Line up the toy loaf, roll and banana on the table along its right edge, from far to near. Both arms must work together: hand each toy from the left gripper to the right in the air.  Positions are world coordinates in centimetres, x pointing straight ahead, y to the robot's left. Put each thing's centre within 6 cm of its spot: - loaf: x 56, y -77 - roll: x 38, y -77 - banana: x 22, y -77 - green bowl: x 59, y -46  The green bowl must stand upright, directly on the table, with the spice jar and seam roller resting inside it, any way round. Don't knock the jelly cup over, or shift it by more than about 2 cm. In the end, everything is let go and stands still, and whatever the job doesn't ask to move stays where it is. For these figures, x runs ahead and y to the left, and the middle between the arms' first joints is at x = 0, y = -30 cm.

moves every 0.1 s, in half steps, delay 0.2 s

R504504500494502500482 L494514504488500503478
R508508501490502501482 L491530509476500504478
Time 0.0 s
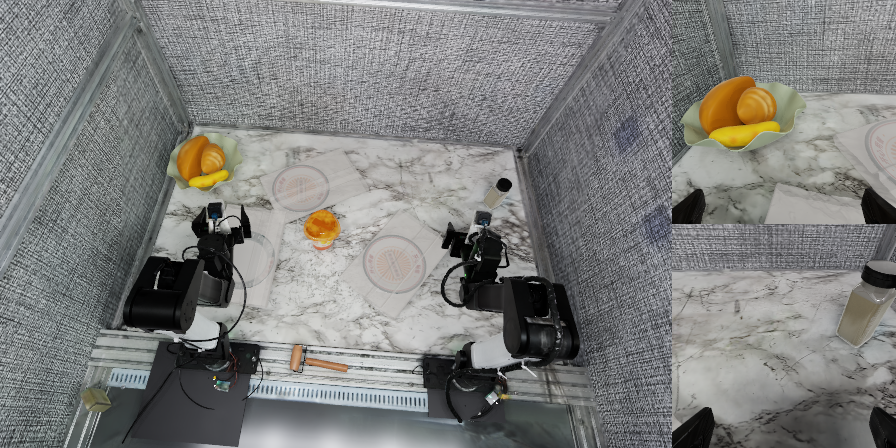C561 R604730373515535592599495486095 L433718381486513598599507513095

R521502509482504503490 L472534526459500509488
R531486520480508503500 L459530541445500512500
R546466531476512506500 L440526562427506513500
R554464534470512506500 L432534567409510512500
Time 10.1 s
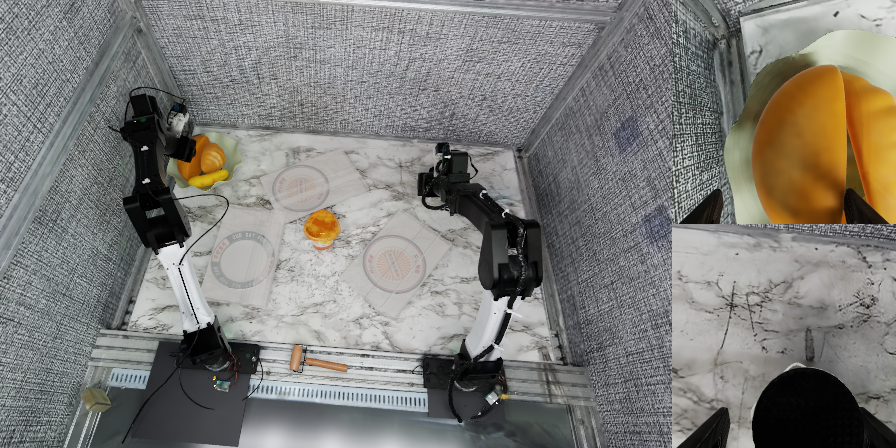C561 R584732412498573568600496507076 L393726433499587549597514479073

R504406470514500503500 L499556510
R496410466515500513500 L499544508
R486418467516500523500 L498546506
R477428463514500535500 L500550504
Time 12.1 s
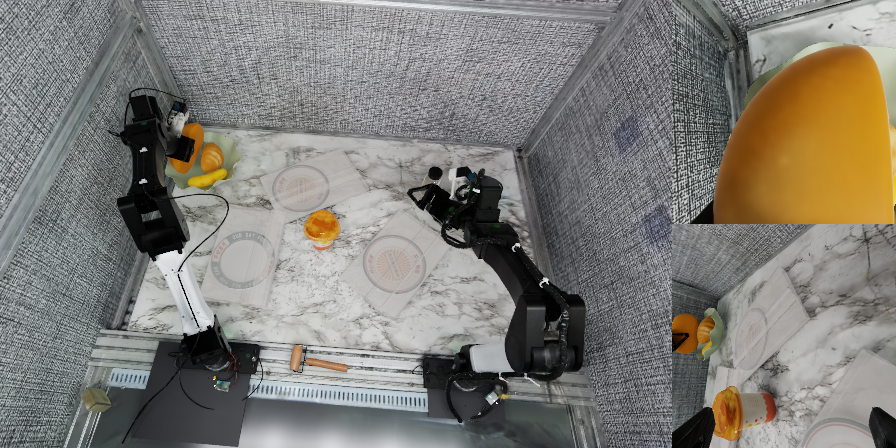C561 R562705378440549564564577501094 L398715428497580559595520477063

R470422466499484548500 L669364454577568507490
R467422464497480546500 L669366452581572508490
R469424462497478546500 L669372448583574508490
R469426462495476544500 L672378442583576508490
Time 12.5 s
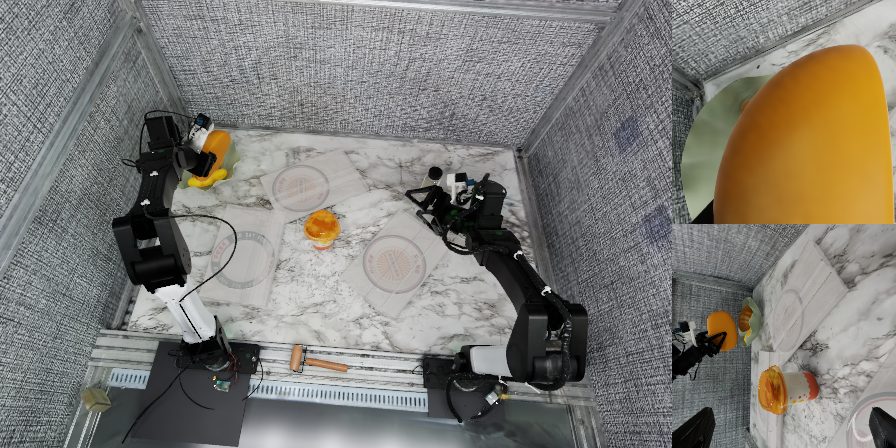C561 R556700372427539556545589497094 L424708416517566573586527456063

R471428460493476543500 L674384436583578506490
R471428458493474539500 L676388430583580506490
R471428456493472537500 L673390424585582506490
R471430456492470535500 L671394420584584504490
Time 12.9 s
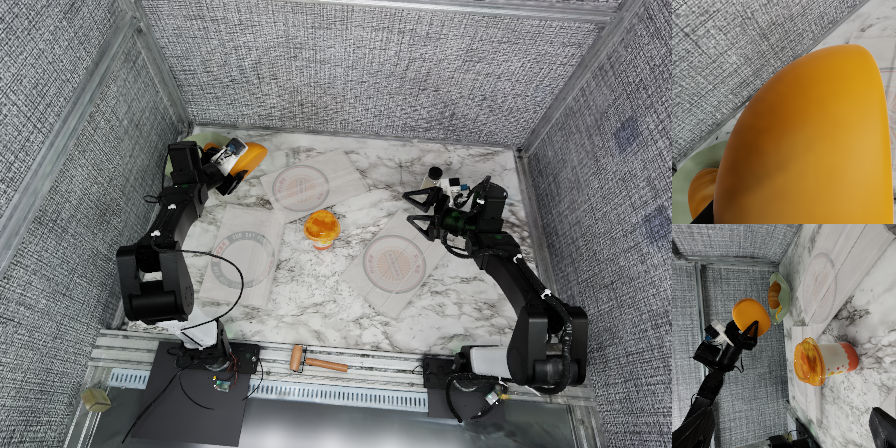C561 R552696366416529546528596491094 L447703407539548578569541440063

R471434456490468533500 L668396414584584504490
R473438458490468527500 L664400410584584500490
R473444460492468525500 L662404405584584498490
R478450465493472521500 L656410401584582496490
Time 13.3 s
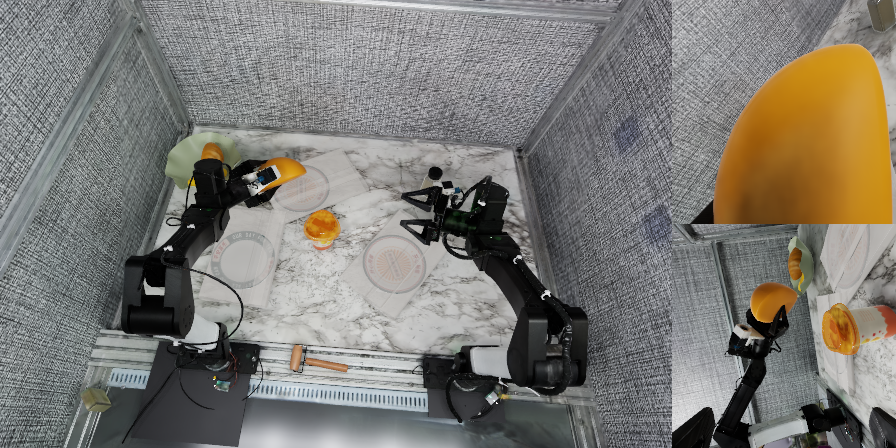C561 R548691361408519534514597482094 L475698396568528568542561432063

R480452473495474516500 L650422401582582494490
R485460479497478512500 L644440402576580493490
R487464487501482510500 L636448404572578491490
R491464493505488508500 L616444416565568489490
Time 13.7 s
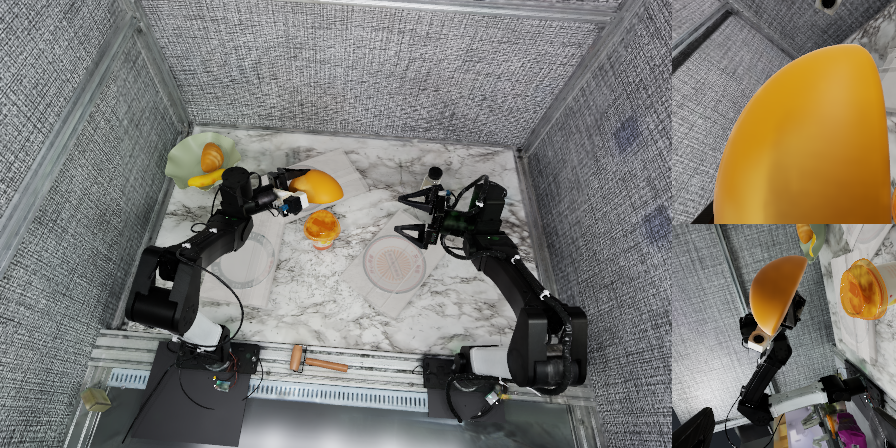C561 R544687355403513521507596474094 L501691382591509540517581444063

R496464496507490508500 L599434429563560486490
R498464500510492505500 L569436449551542486490
R500468502512494503500 L546446463539530489490
R500470504512496503500 L520456477526518492490
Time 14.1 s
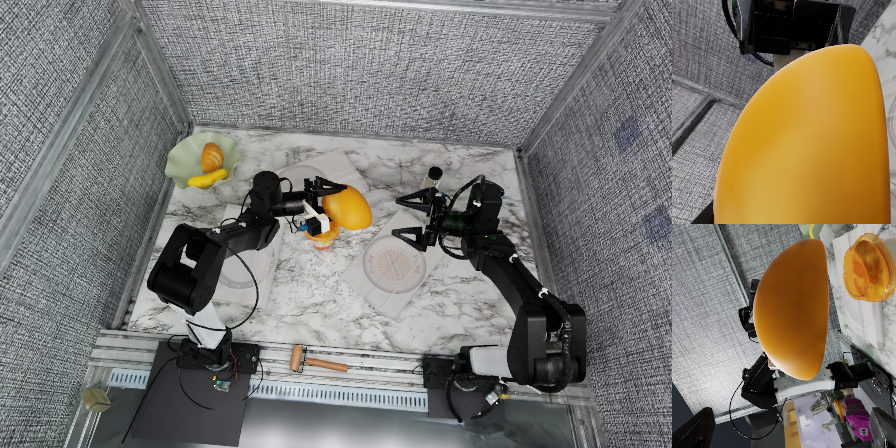C561 R543686353402511516505595469094 L522690370600500509503592461063

R500470504514496503500 L509460485520512493490
R500470506514496503500 L503466490514508495490
R500472506514496501500 L501468492512506495490
R500480504510498501500 L501468492510506495490
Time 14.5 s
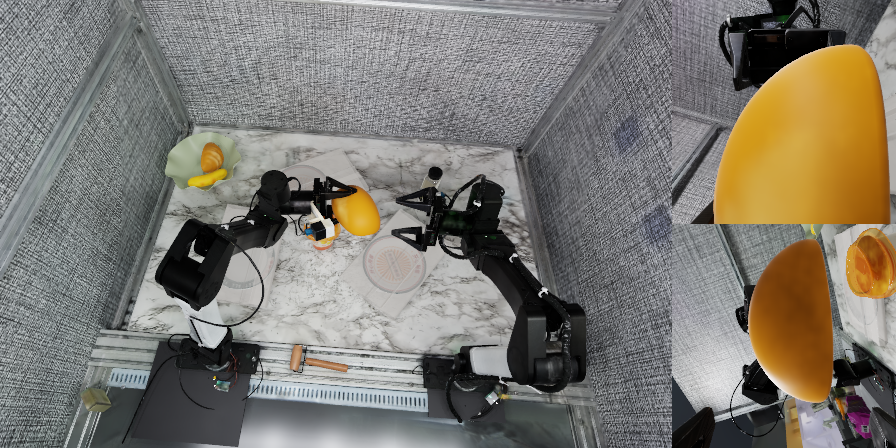C561 R543685353402510515505595470094 L526688367600497501503595469063

R502492502 L501468492510506495490
L502470494508504495490
R502504500 L500478494506502498490
R502506500 L500486494
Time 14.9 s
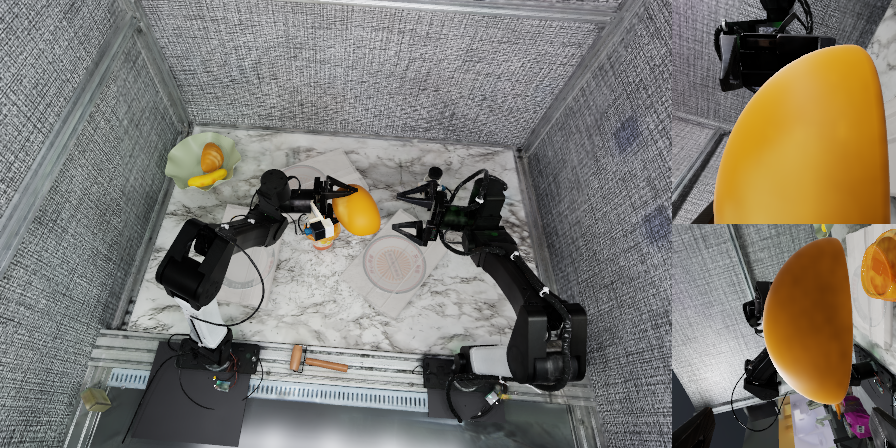C561 R542682354401508513504597475094 L526686366600496499503596472063

R502506500 L500488496
R502506500 L498488496
R502506500 L498490498
R500506498 L498494500
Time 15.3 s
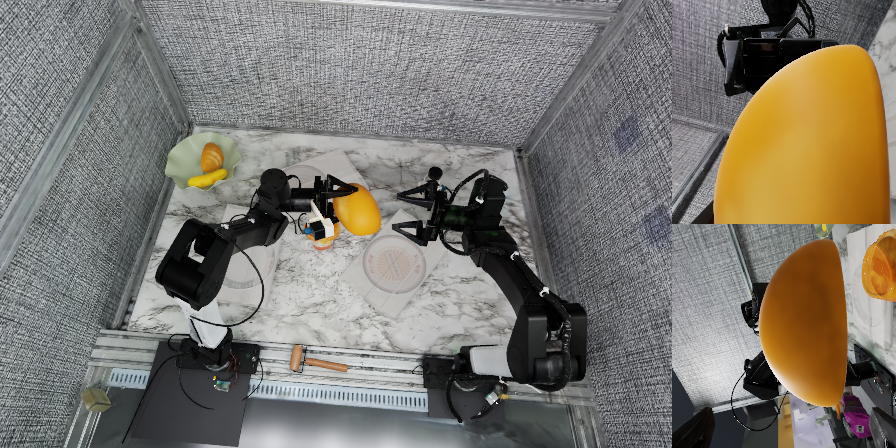C561 R542682354401508513504597476094 L526685366600496498504596473063

R500504498
hold
hold
hold
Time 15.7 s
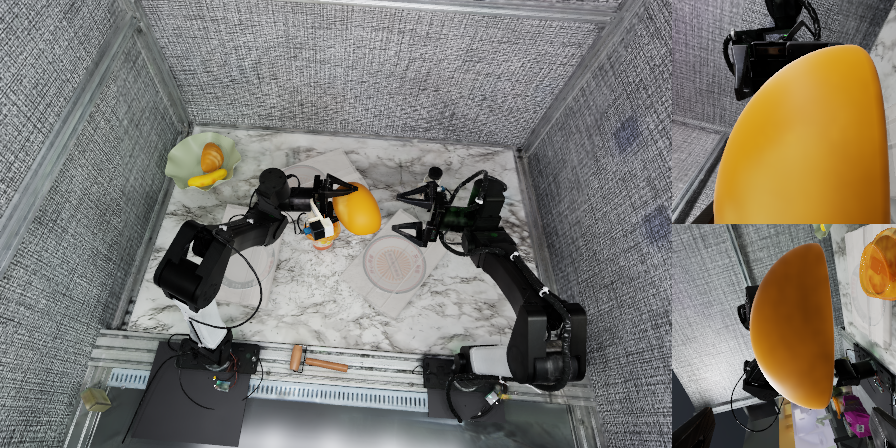C561 R542682354401508513505597475094 L526683365600495498504597474063

hold
hold
R484494505504496504500
R469488510509492507500
R431490517503488510500
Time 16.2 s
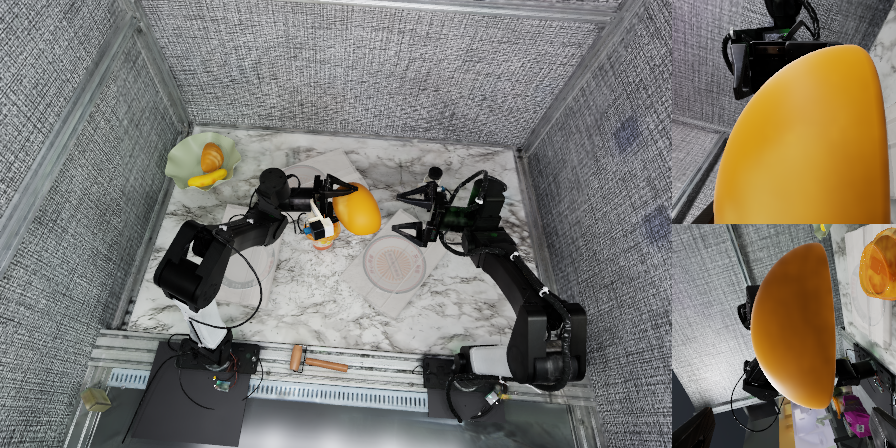C561 R542682354401508513504597475094 L526684365600496498504596474063

R397494517495486512500
R393496515493490509500
R407490516492498507500
R437478518498504504500
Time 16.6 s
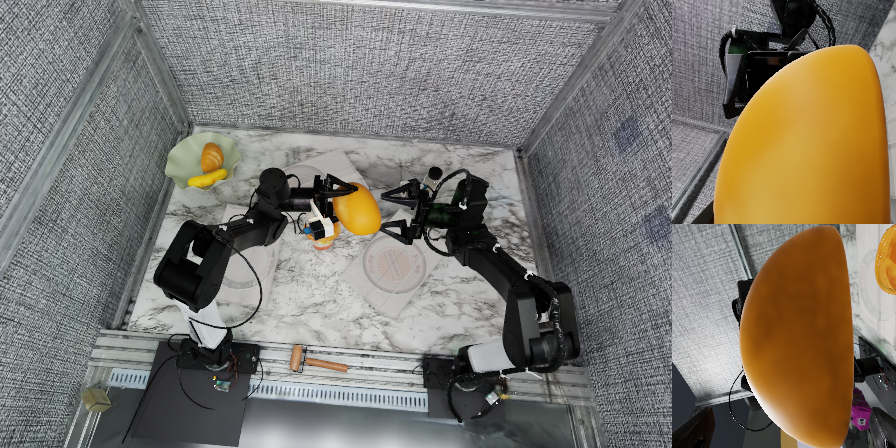C561 R531684354400504504503596474094 L526684365600496498504596474063

R453474517502506504500
R473480518504506502500
R483486517502506502500
R491488517502506502500
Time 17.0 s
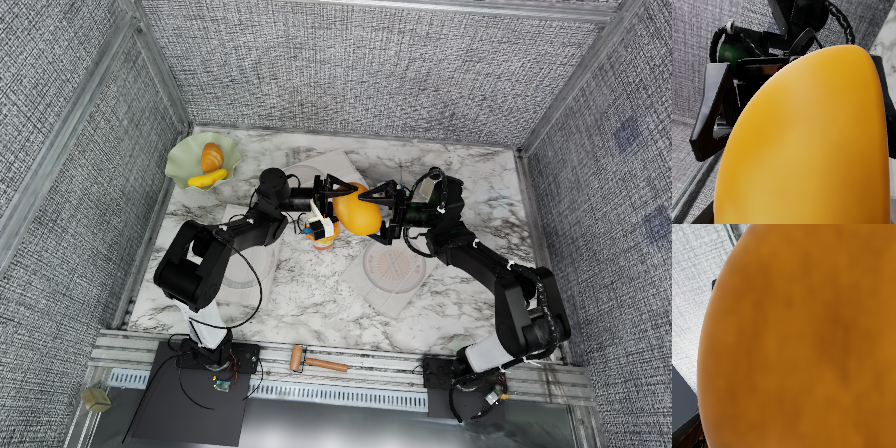C561 R521684354400503501503596471094 L526683365600496498504596474063

R493490515
R493490513
R493490511
R493490509500502502460
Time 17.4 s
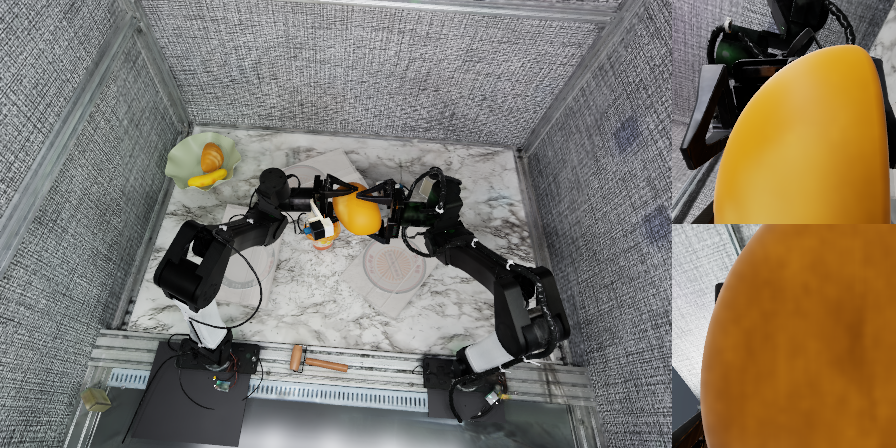C561 R520683355400503503502596472094 L526683365600496498504596474063

R494492506500502502460
R498496504500500500460
R498496502500500500460
R498496502500500500460 L502504498
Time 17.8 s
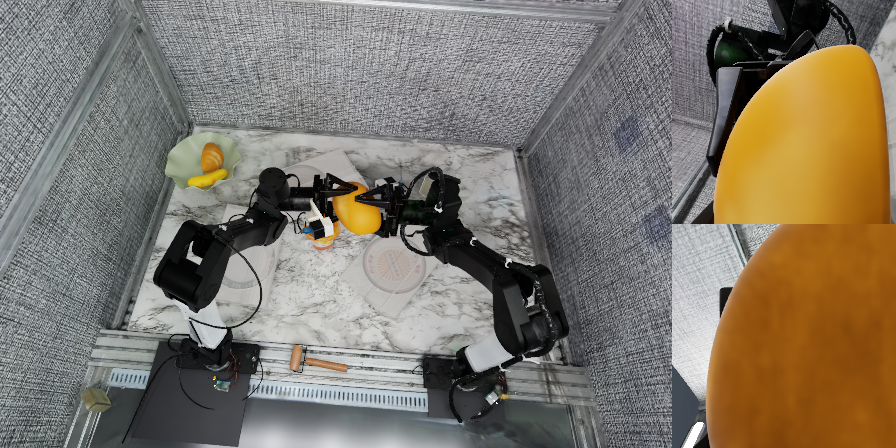C561 R520683356400503503502596472063 L526683366600495498504596474063

R500498500500500500460 L502504498
L502506498500500500528
L502506496500502500528
L502506496500502500525
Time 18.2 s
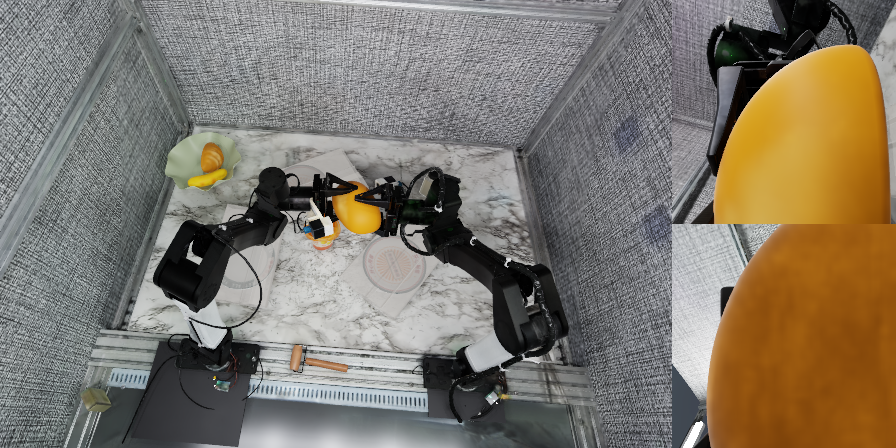C561 R520682356400502503501596472063 L526683366600495498504596474065

L500506498
R502504498 L500508500
R502504498 L500508500
R518502495 L488508499
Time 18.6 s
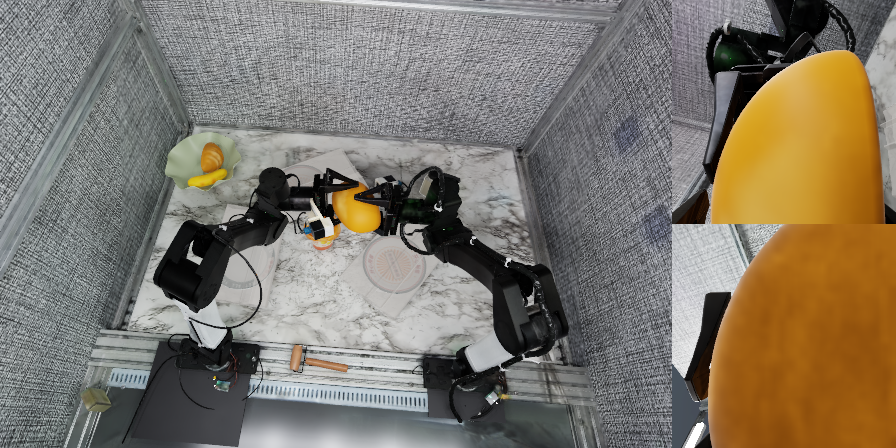C561 R519682356400502504501596472062 L526682365600495498505597476090

R534502492500496500490 L478508498
R564506500498502498490 L448510504488498503500
R591508506498510498490 L423506511482494503500
R618514532494532496490 L392490532462476505500
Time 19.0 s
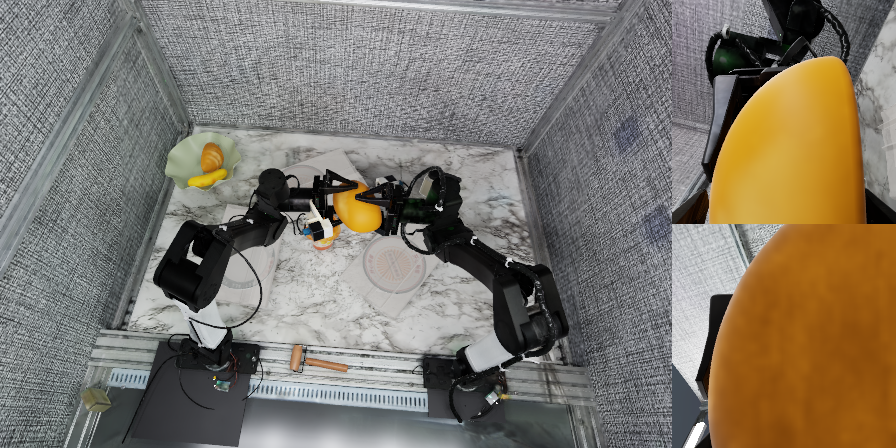C561 R522682357400502504501596472062 L524684365600496497504597474090

R632516551494552494490 L380472540448464506500
R638522577493568492490 L381460546434454505500
R637530595491578489490 L387466554424448503500
R636538607487582485490 L394480559414446500500
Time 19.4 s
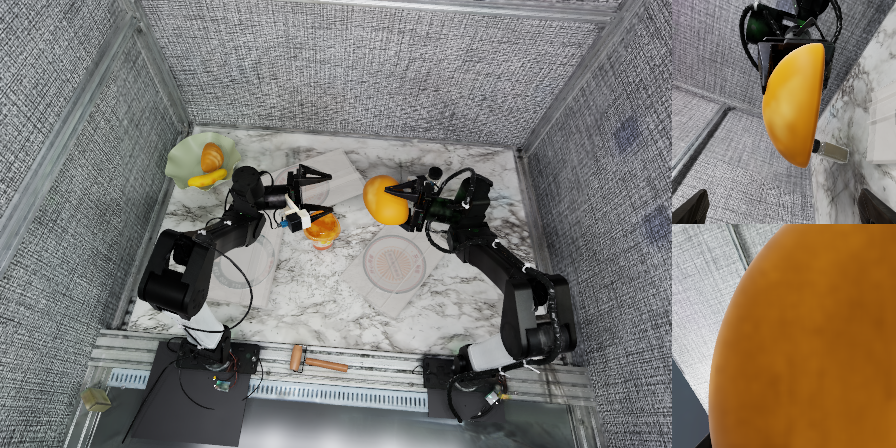C561 R539684365403505523497595468062 L508682371599498511506592462090

R636542611485584483490 L398484565412442498500
R640542611485584479490 L398480567414440496474
R646540614486584477490 L398478563417440494474
R654550610484582473490 L396490561419440492486
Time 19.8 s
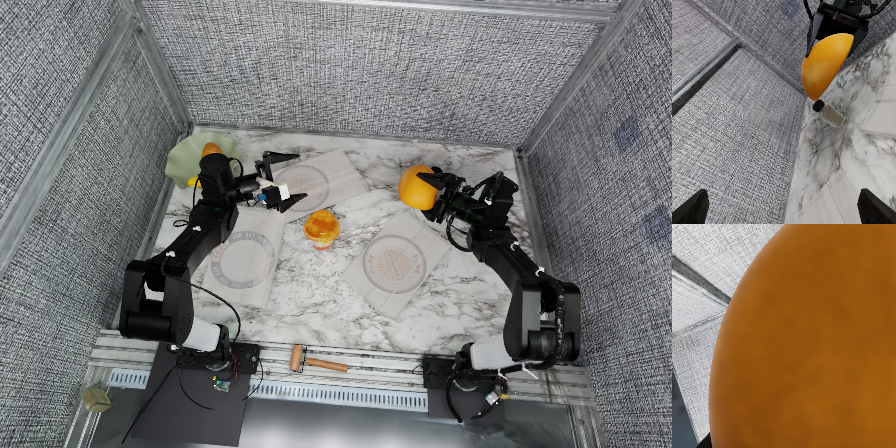C561 R559689381420514559488592463062 L491676381593506536520574436085

R659560601480580471490 L392504560419440490500
R665566589478576469490 L390520558419438490500
R666566581478574467490 L390532558419438488500
R669570568476570466490 L390554560419438486500
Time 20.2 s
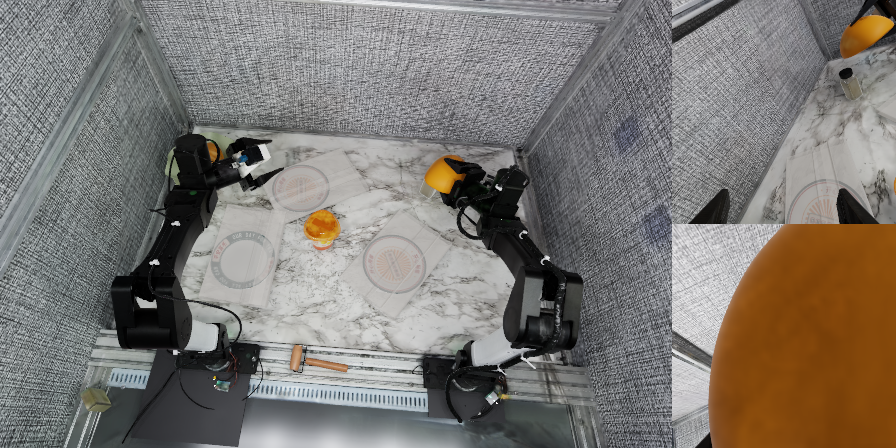C561 R583697400455530584483590460062 L473672393577521560546545424065

R671572560475568464490 L388568558419438486500
R672576554473566464490 L386580556421438485500
R670578550473564464490 L383580554423438487500
R660584547474556466490 L381590552425436487500
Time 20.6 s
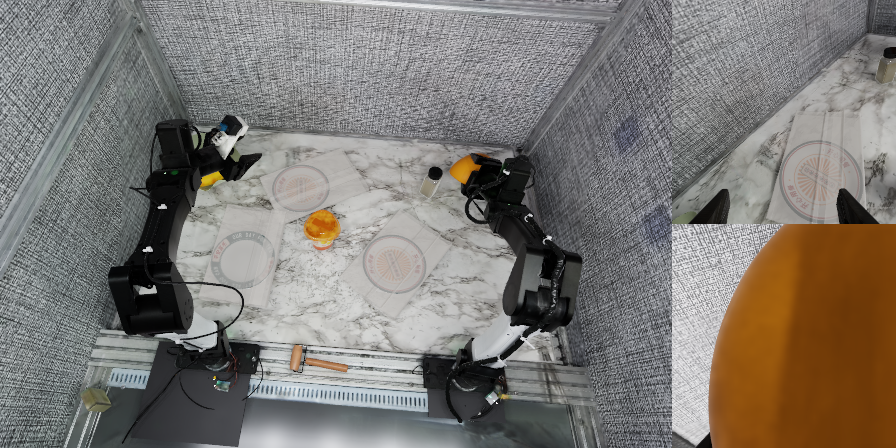C561 R606708412491545589482587454062 L456681404560541569570514430065

R649588544476550466490 L381596550425436487500
R617588536480538473490 L381608546425436489500
R588586526487528479490 L381616544425438491500
R553574514491516487490 L384618540429440493500
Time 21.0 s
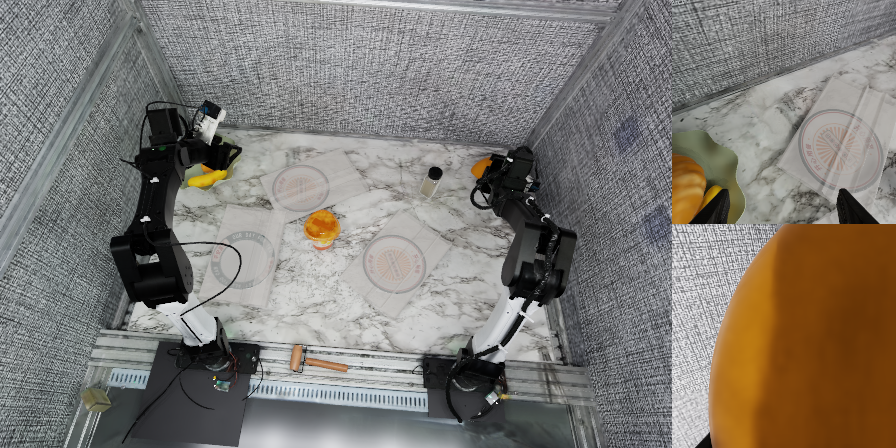C561 R625720421516554583483584449062 L440693413544560567586492450065

R535560510497508490490 L388618534431442493500
R527536508501504492490 L402604527441450494500
R525520508505504492490 L415588520450456495500
R522510504504504494490 L441560510464468496500
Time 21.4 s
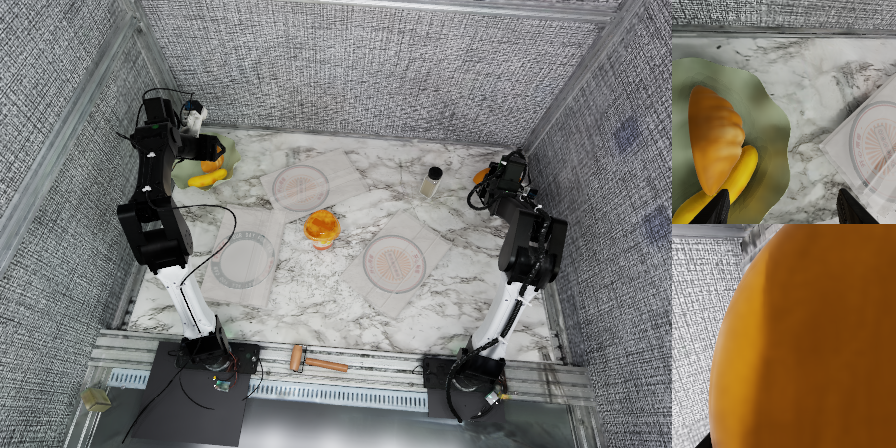C561 R631734423524559577482581443062 L422711422530578554595477481065

R522510502504504494490 L458538505476476498500
R520510499 L476520494484484497500
R520510499 L483510491488490499500
R520510497 L485508491492494499500
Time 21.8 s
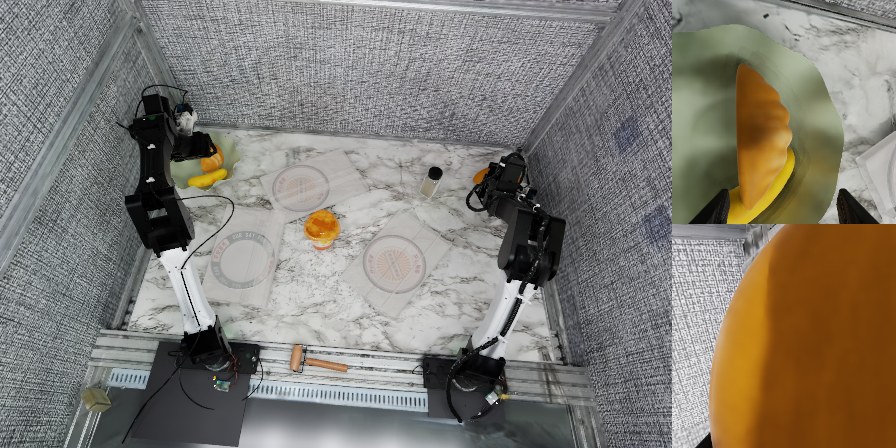C561 R631735424525557578483582445062 L414721427524586545596474499065

R518508497 L485508493494494500500
R516508495 L485512491494496500500
R512508495 L485512493494496500500
R506506496 L487512493494496500500
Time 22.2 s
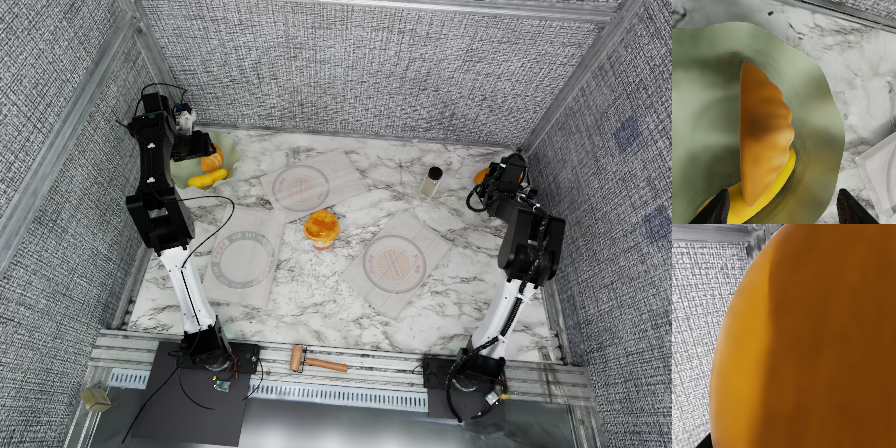C561 R633735424526556578484583446061 L413720426523586545596474501065

R500506496 L492508497
R496506496
R496506498 L500496502
R496504498 L502494502
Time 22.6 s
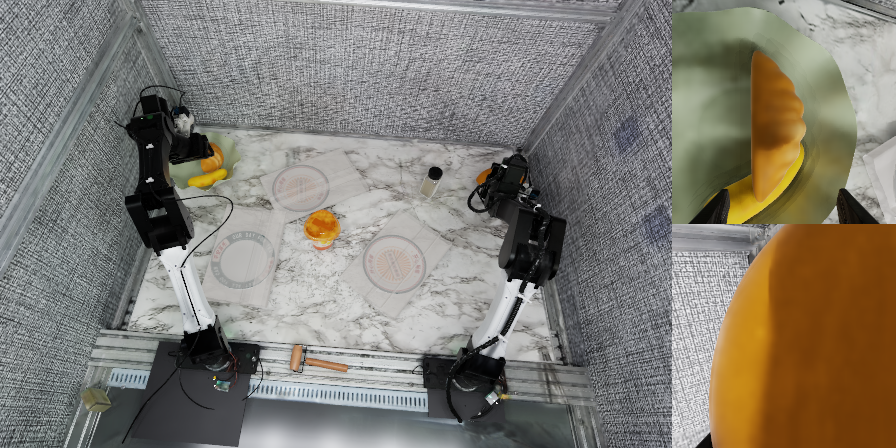C561 R634736424528556578484583446061 L411722425522588542596474504065

R496504498 L502498502
R496504498
R496504498
R498504498
R498504498
R498504498
R498504498
R500504498
R500504498
R500504498
R498504498
R498504498
R500504498
R500504498
R500504498498500502531 L500514506497498508500
R498504498498500502531 L499526514493496517500
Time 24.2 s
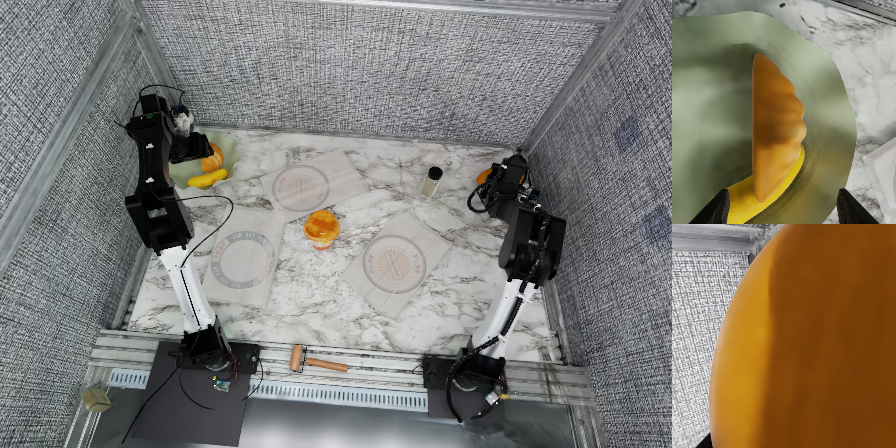C561 R634736424528556578485583446061 L411722425522588543596474504065

R498502494498500502526 L504558534492496525500
R498494496 L516586551492498527500
R495488488 L520594551493498519500
R491480483506500500500 L513584545497498510500
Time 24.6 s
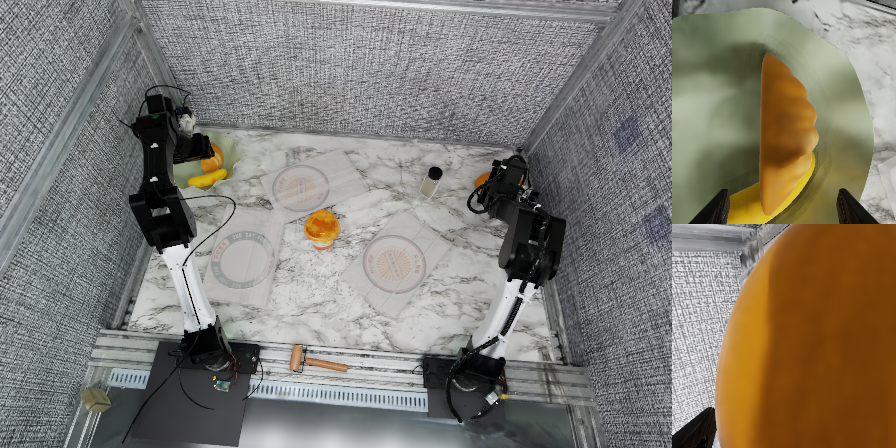C561 R634738423528558577484581444091 L411727427515590541598481506065

R486476465 L498552534500496506500
R483474451 L494526528504496504500
R478470439 L491504521506498504500
R475466434 L495494514506498504500
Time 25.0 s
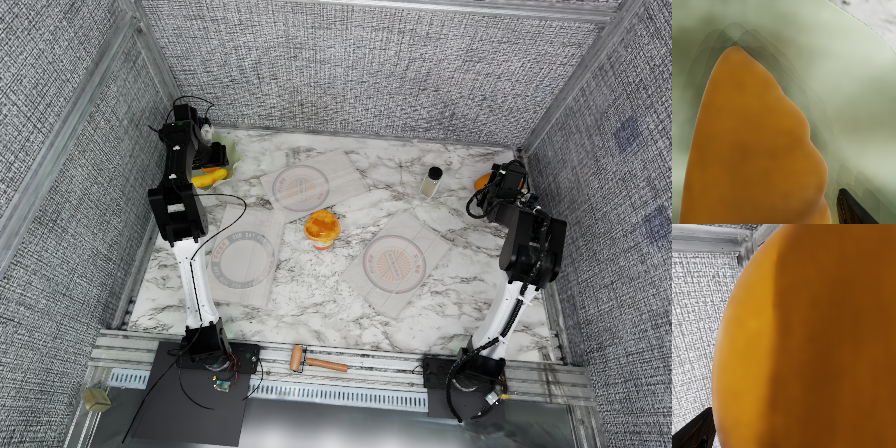C561 R633738419528557577484582445091 L415742432511593535599486505065

R470460440508498499500 L495494510
R464454450512494501500 L495496508
R451440463520486503500 L496498504
R438428472528480504500 L498498502
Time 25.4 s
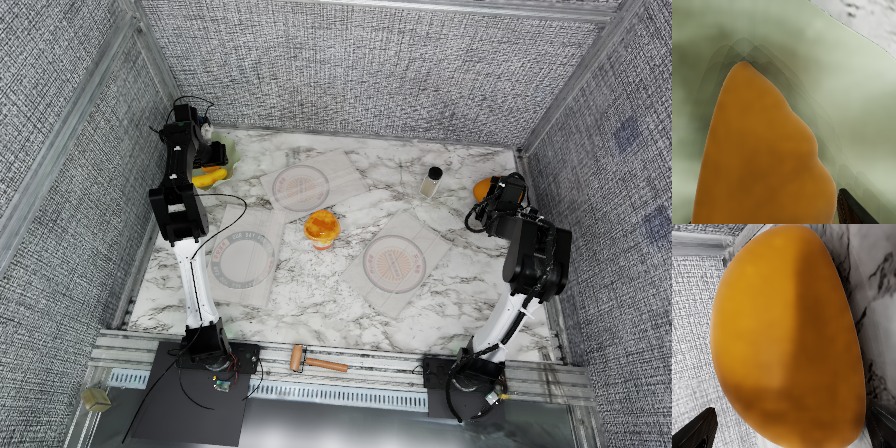C561 R629738407527560576483580443091 L415742434510592537599487506065

R422414479537470507500
R413400486543464509500
R407388490549460509490 L498498500500500500460
R401384489551456509490 L500498500500500500460
